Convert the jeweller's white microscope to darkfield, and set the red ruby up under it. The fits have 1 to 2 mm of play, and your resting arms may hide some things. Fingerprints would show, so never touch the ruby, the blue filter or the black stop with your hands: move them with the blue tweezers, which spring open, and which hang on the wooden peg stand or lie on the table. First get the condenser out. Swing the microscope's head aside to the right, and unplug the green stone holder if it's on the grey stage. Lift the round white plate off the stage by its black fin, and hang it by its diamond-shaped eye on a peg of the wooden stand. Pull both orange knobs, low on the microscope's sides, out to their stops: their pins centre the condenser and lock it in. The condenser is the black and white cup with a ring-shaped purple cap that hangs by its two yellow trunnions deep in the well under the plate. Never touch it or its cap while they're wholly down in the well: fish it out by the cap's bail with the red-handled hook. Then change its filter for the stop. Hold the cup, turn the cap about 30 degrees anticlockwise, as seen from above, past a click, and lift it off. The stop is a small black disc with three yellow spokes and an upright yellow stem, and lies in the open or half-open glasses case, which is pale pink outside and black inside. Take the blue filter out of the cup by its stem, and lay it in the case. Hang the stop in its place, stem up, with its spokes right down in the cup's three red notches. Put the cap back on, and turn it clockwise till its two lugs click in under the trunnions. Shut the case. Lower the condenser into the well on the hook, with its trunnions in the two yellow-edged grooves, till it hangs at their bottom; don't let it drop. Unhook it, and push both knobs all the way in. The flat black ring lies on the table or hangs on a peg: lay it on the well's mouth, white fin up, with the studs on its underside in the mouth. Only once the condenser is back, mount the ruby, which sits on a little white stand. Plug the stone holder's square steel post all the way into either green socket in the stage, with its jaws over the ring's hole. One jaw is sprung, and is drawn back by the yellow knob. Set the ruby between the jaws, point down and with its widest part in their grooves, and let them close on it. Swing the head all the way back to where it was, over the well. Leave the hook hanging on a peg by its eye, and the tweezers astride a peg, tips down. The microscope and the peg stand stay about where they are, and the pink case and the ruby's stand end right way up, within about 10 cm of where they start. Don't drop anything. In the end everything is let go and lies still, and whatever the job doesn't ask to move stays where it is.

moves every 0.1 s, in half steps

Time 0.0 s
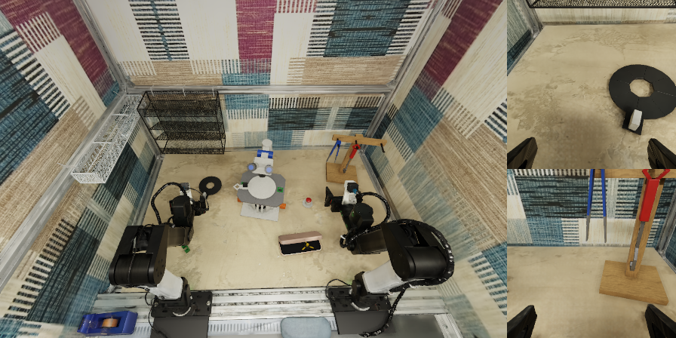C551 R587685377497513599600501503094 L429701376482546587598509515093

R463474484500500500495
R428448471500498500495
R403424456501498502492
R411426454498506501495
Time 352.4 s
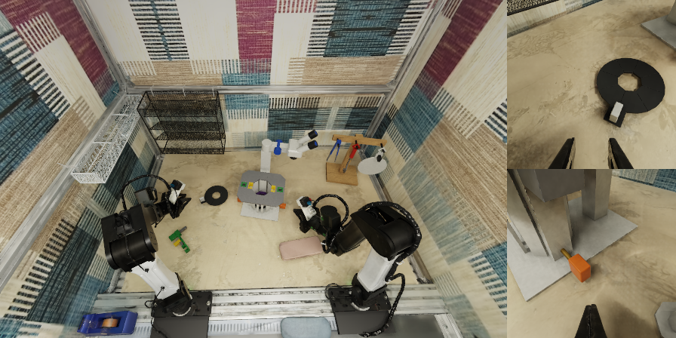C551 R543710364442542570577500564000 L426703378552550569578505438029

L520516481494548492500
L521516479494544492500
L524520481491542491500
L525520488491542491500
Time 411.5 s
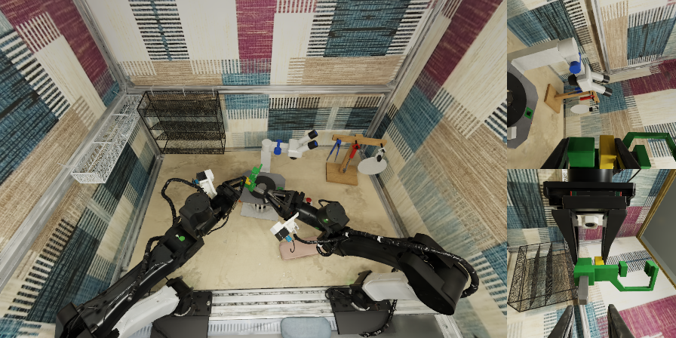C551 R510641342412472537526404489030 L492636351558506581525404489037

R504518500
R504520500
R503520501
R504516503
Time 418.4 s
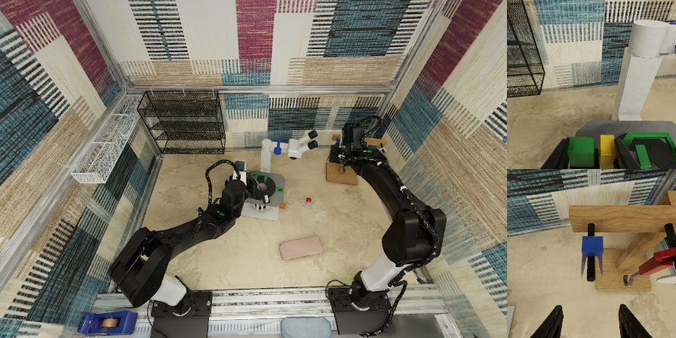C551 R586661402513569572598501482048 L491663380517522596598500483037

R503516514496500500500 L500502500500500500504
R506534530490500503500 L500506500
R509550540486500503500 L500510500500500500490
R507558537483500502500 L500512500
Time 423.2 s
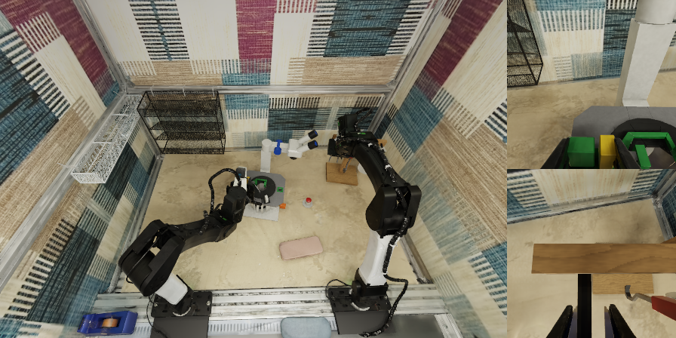C551 R590669413513581557598498481031 L492672380516522596599500483037

R489422463519500502500 L502512499
R488424466519500502500 L500512500499500498504
R488426470520500504500 L500512500
R488430475520500504500 L502512499499500498490
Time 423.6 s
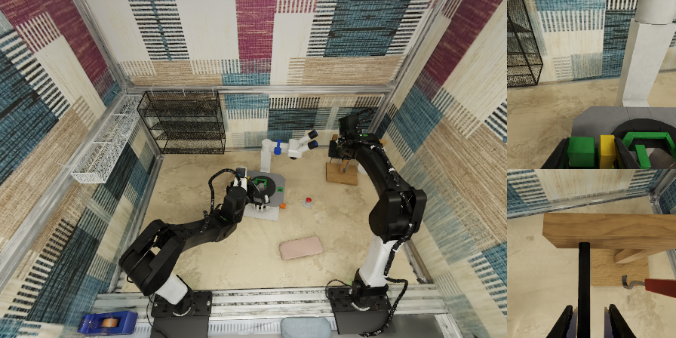C551 R589667409514581557598497481031 L492672380517522596599500483037

R488432475518500505500 L500510500
R488432479520500504500 L500508500497500499504
R490432485521500506500 L502504499
R492434488521500506500 L502502499497500499490
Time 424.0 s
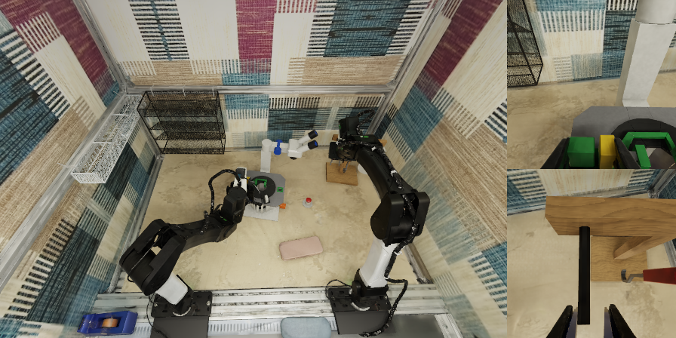C551 R589667407514581557598496481031 L492672380517521596599500483037

R492434493521500506500
R491436495521500506500 L500502500497500499504
R491436495521500506500
R492438497520500504500
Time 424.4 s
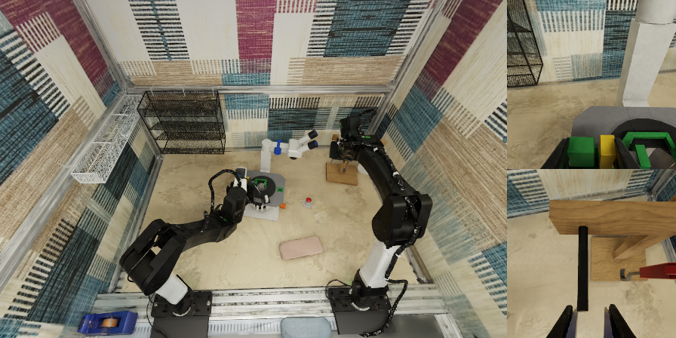C551 R588663406514579559598498481031 L492672380517521596599500483037

R492450502515500504500 L502502499497500499490
R495472503510500502500
R495494504 L502502499498500501504
R498502505
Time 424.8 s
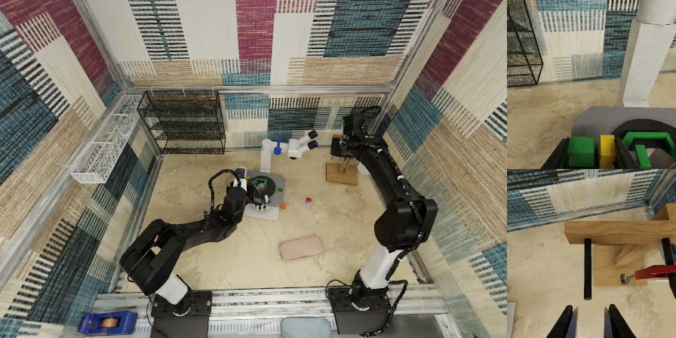C551 R588658406513576564598500480031 L491672380516521596599499483037

hold
L502502499498502501490
hold
L502502499498502501504
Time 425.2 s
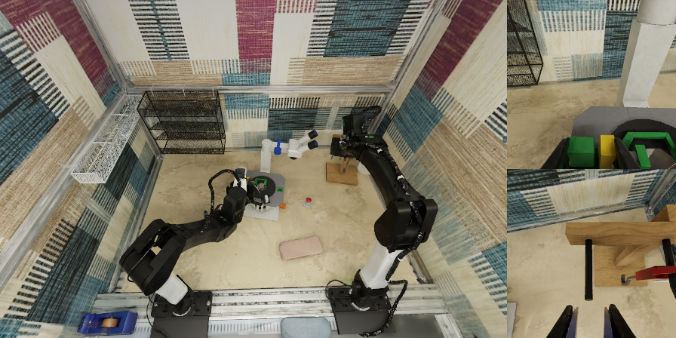C551 R587658406513576564598500480031 L491672380516521596599499484037

hold
hold
L500502500498500501490
hold
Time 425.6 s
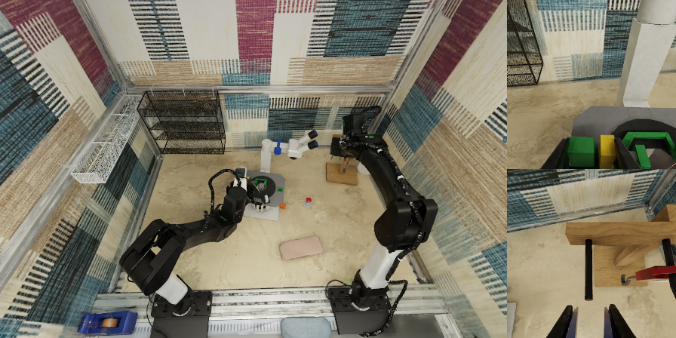C551 R587658406513576564598500480031 L491672380516522596599499484037

L500502500498500501504
hold
hold
R492512484503486501500 L499502498500500500490
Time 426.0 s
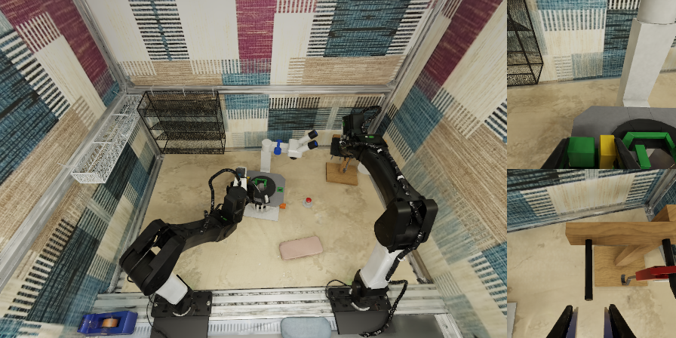C551 R587658406513575564598500481031 L491672380516522596599499484037

R484522468505472502500
R478532451507458501500 L499502498500502500504
R473512449514452502500
R466502457521448503500
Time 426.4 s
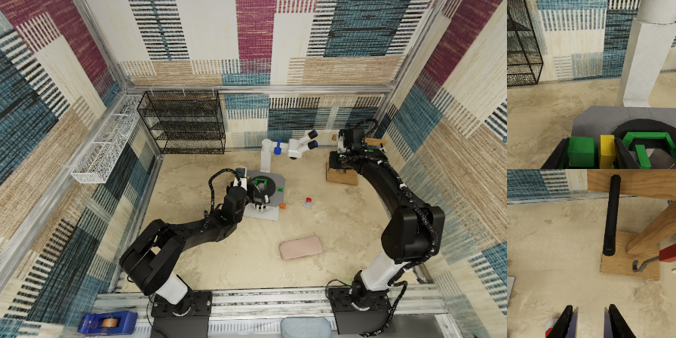C551 R584668397502577563600500497031 L491672380516522596599499484037

R459510462522448505500 L499502498500500500490
R449526465520446504500
R446538466518448505500 L499502498500500500504
R456522479518458505500
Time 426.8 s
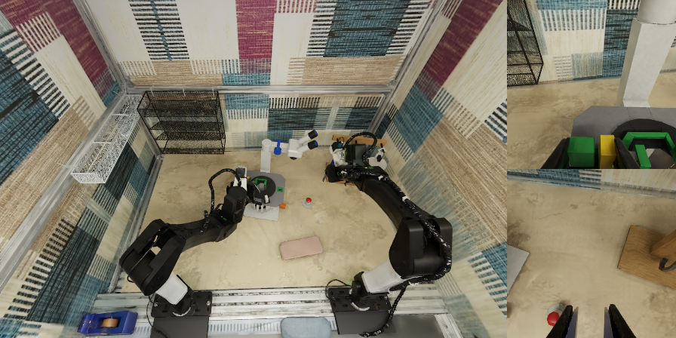C551 R578677390486575565598502520031 L491672380516522596599499484037

R454520478518458505500
R450518475521456506500 L499502498500500500490
R456514475518464505500
R456520473515462504500 L499502498500500500504
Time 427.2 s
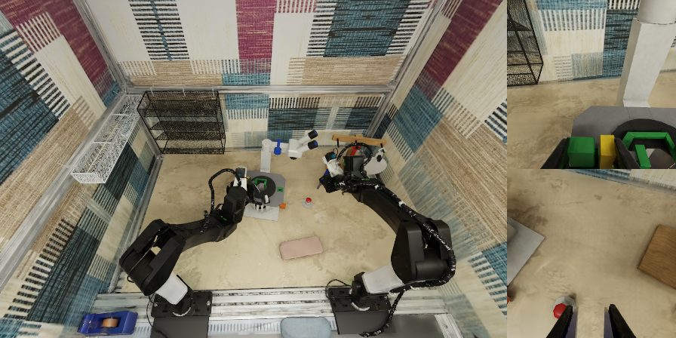C551 R573684386474572564594502535031 L491672380516522596599499484037

R455516475518462505500
R453520472516462506500
R463508478513470505500 L500502500498500501490
R465500484513474505500
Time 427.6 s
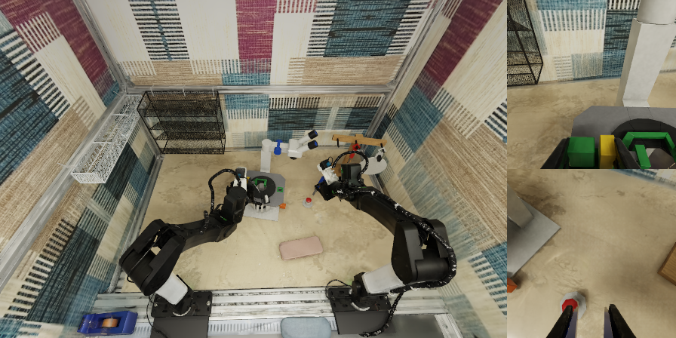C551 R569690383465570563588502547031 L491672380516522596599499484037

R469498486513476505500 L500502500498500501504
R468506480509476505500
R472508478506478504500
R475506481506480504500 L500502500498500501490
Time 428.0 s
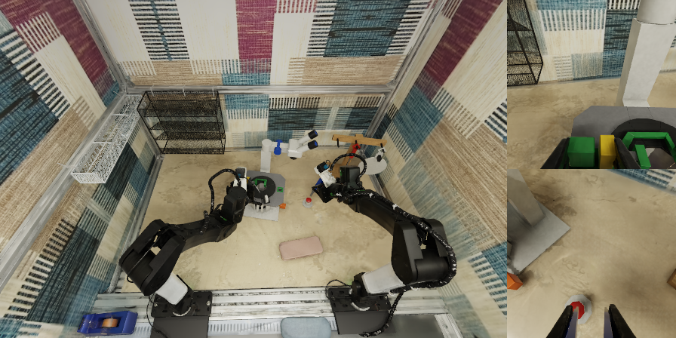C551 R566691382460567562584500554031 L491672380516522596599499484037

R477508480506482504500
R479510479504484505500 L500500500500500500504
R477510480504484505500
R479506484504484505500 L500502500501500502490
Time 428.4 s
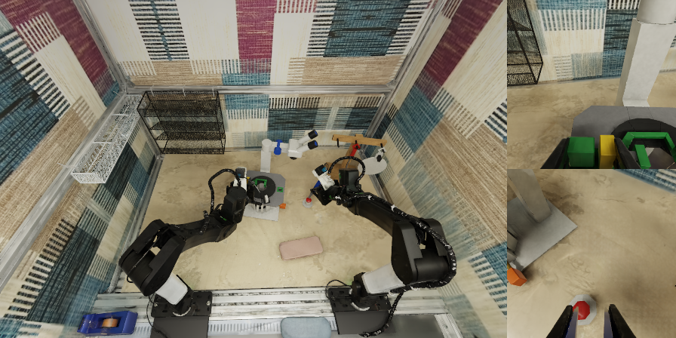C551 R564693380457566562582500557031 L491672380516522596599499483037

R482504486502486504500
R487502486502488504500 L500502500500500500504
R489504487499490503500
R489504487499492503500 L500500500500500500490
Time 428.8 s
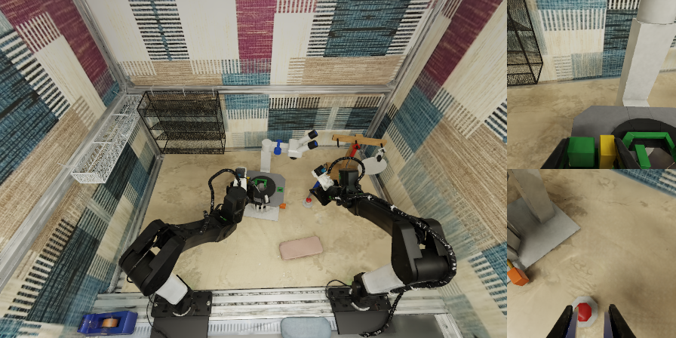C551 R563693380456565561580499559031 L491672380516522596599499483037

R489504487499492503500
R492506488499494503500 L500502500501500502504
R493504490
R496500495 L500500500500500500490
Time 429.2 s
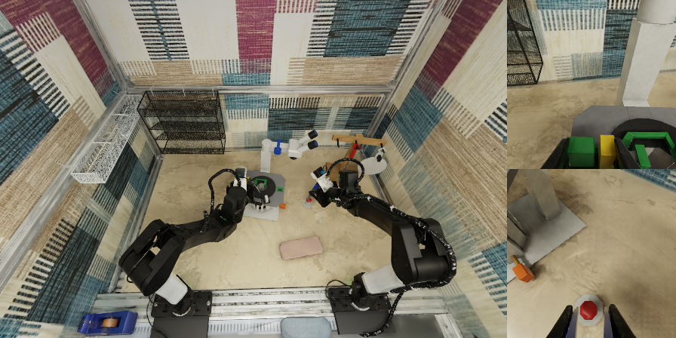C551 R562694379453565559579500562031 L491672380516522596599499483037

R497496499
R500494500 L500500500500500500504
R501496502
R501496502 L500500500500500500490
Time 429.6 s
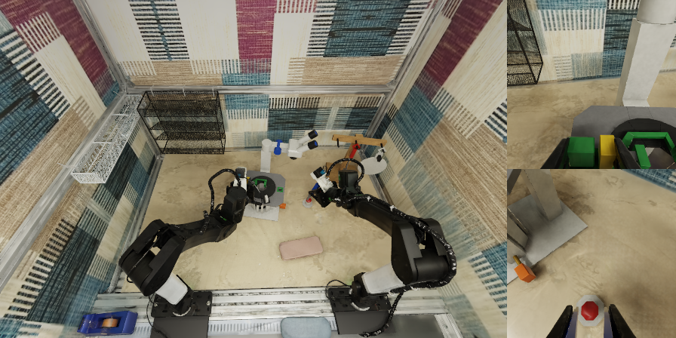C551 R562694379453565559579500562031 L491672380516522596599499483037

R500496500
L500500500500500500504
hold
L500500500500500500490
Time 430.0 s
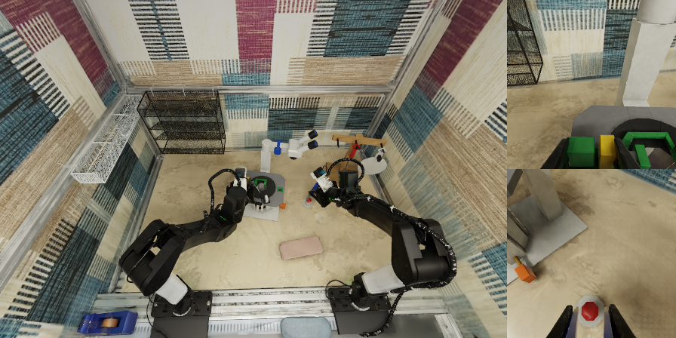C551 R562693379453565560578500562031 L491672380516522596599499483037

hold
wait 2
R500506500497500499500
R498512501495500498500 L500500500500500500504
R498516501492500497500
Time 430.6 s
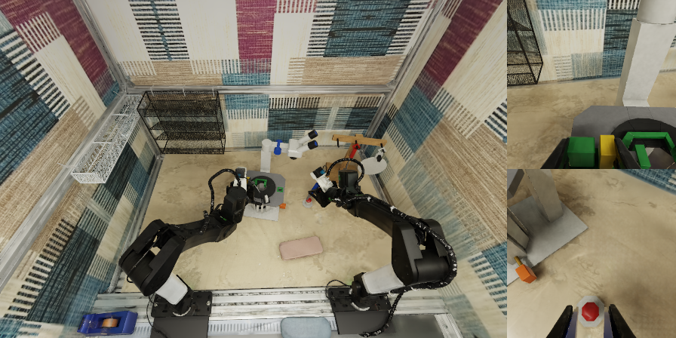C551 R562693379453565560578500562031 L491672380516522596599499483037

R498520501489500496500 L500500500500500500490
R501524502489500496500
R502526504491500495500
R504520507492502497500
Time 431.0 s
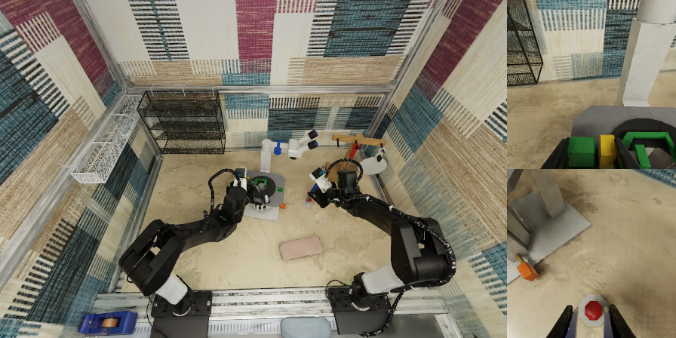C551 R561695378452566558578501563031 L491672380516522596599499483037

R504516507494502496500
R504512507495502498500 L500500500500500500504
R504512507495502498500 L500500500500500500490
R504512507495502498500 L500500500500500500493
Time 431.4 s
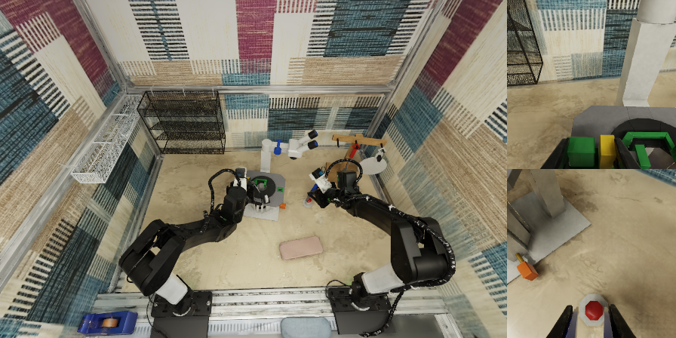C551 R561695378452566558578501563031 L491672380516522596599499483037

R504512507495502498500 L500500500500500500493
R504508507 L500500500500500500493
R503502505
R504500503
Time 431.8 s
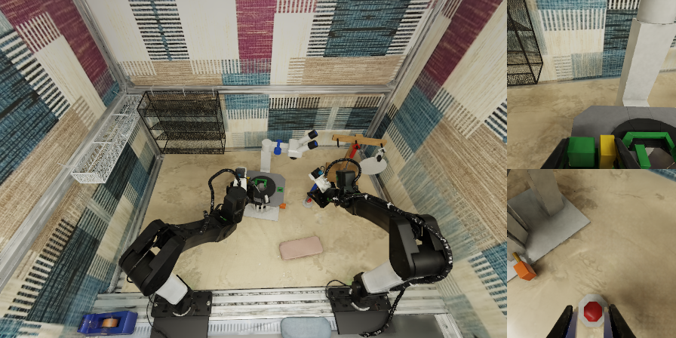C551 R561696379453568557578502563031 L491672380516522596599499483037

hold
hold
hold
hold
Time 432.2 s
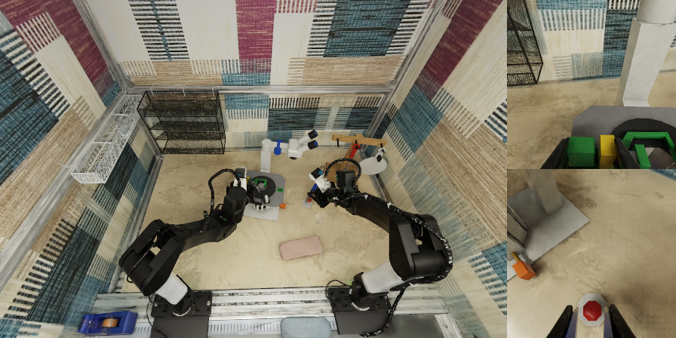C551 R561696379453568556578502562031 L491672380516522596599499483037

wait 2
R501504502
R501506502
R501510502
R501510502
R501510502
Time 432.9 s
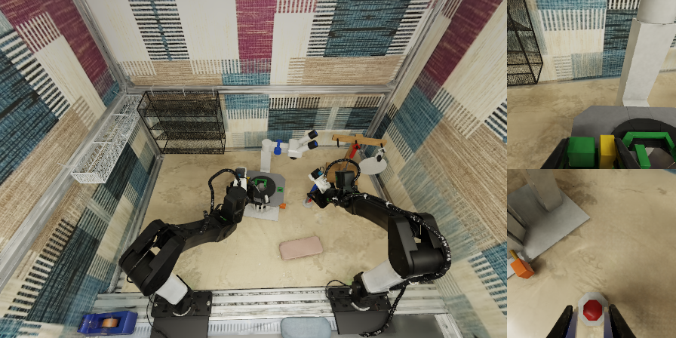C551 R561698379453569556578503562031 L491672380516522596599499483037

R500510500
R502512499
R501516497
R502516495
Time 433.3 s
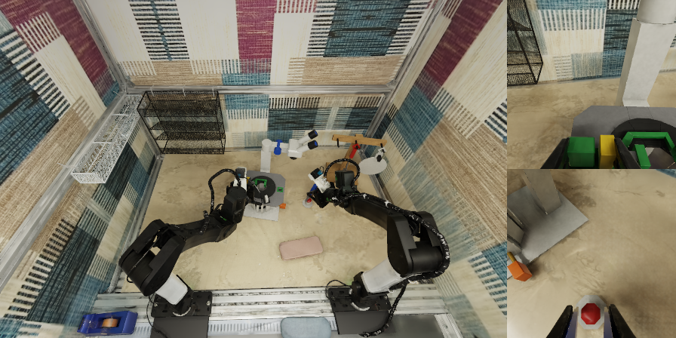C551 R561698380453568556578502562031 L491672380516522596599499483037

R501516493
R500514491
R500514491
R502514490
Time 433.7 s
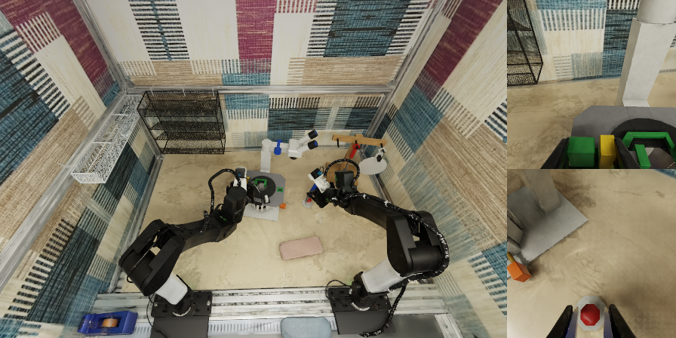C551 R561698380453568557578502562031 L491672380516522596599499483037

R502514490
R501510493
hold
hold
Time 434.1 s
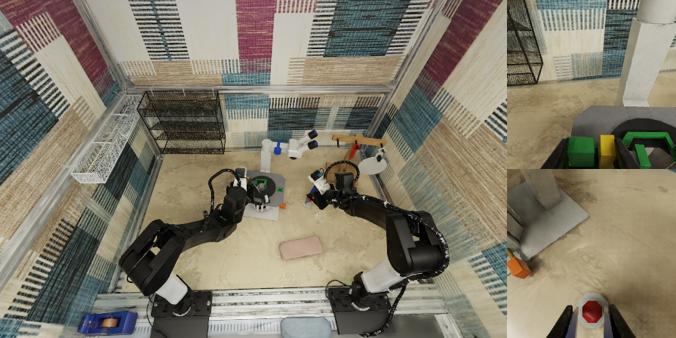C551 R561700379453568556578502562031 L491672380516522596599499483037

hold
hold
hold
R500500500500500500493
R499498503500500500493
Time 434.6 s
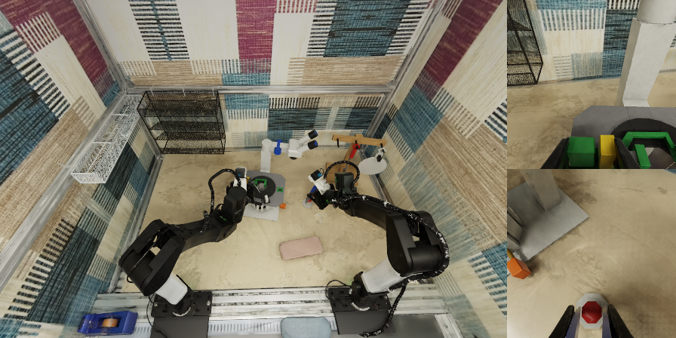C551 R561700379453568557578502562027 L491672380516522596599499483037

R499498503500500500495
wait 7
R499488503
R499478503
R495462498500498500500
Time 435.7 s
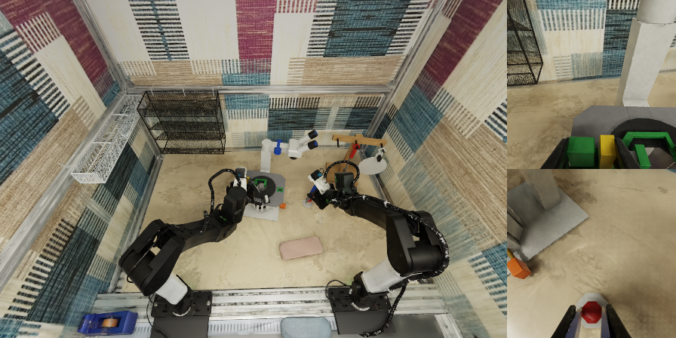C551 R561699379453568556578502562026 L491672380516522596599499483037

R491448495502496499500
R482424486503490501500
R474402479504486500500
R464386471504480500500
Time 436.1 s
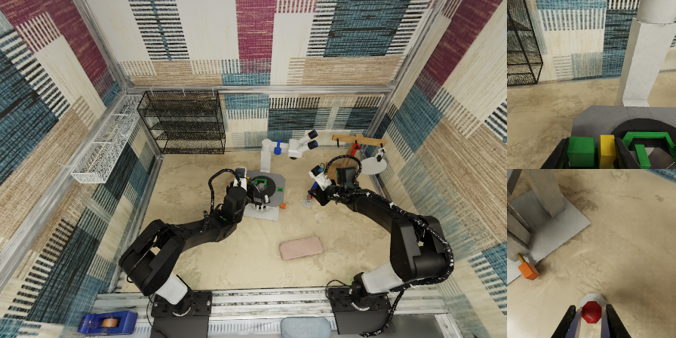C551 R560691379453569555577502564026 L491672380516522596599499483037

R457386461503476501500
R458392454500474500500
R459400449496474502500
R454406451496474502500
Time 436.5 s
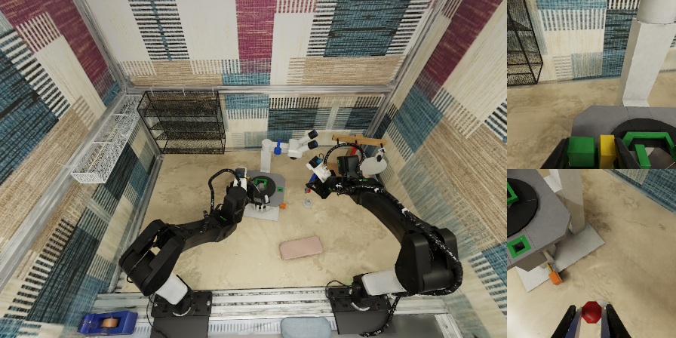C551 R555675376447568551570500572026 L491672380516522596599499483037

R449410454496472502500
R434420465496470502500
R426428476496470502500
R418444487496470500500
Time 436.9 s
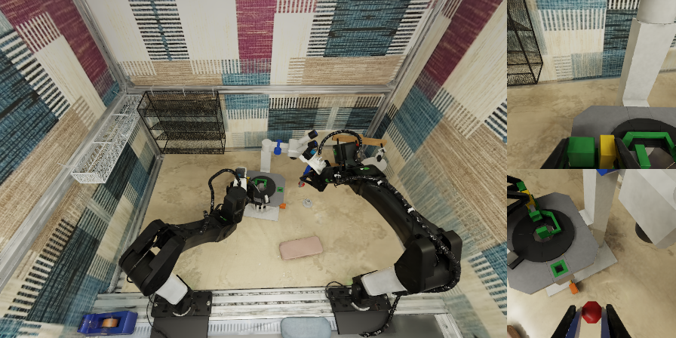C551 R545661375441567545560499580026 L491672380516522596599499483037

R416460492493470499500
R439474490493476499500
R440468491494476501500
R436462491496476500500
